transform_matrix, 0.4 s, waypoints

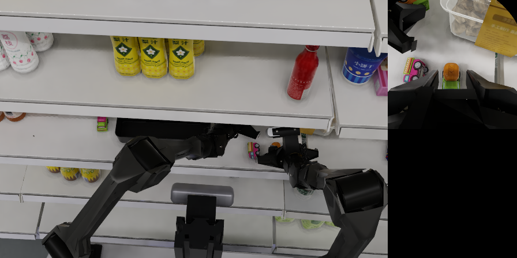R 343 -205 61, 66 13 -74, 19 -98 0, 37. L 470 -104 46, 79 -42 -46, 50 86 8, 34. Camera -255 -9 1248, 48 3 -88, 7 -100 0
right matrix: 0.723 0.194 0.663 0.343 0.144 -0.981 0.130 -0.205 0.676 0.001 -0.737 0.061; gripper: 0.037
left matrix: -0.362 0.502 0.786 0.470 0.290 0.862 -0.417 -0.104 -0.886 0.077 -0.457 0.046; gripper: 0.034

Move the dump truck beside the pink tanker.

right matrix: 0.723 0.194 0.663 0.343 0.144 -0.981 0.130 -0.205 0.675 0.002 -0.738 0.061; gripper: 0.035
left matrix: -0.406 0.461 0.789 0.424 0.290 0.884 -0.368 -0.059 -0.867 0.079 -0.493 0.071; gripper: 0.028
